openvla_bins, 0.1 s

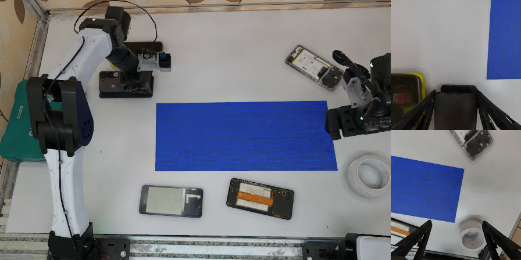R 361 -14 765, 2 13 99, 99 -17 0, 92. L -138 -146 946, 40 32 86, 0 94 -35, 72. Camera 847, -6 -37 -93

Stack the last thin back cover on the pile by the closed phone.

128 128 128 128 128 128 250 128 130 129 128 128 128 181
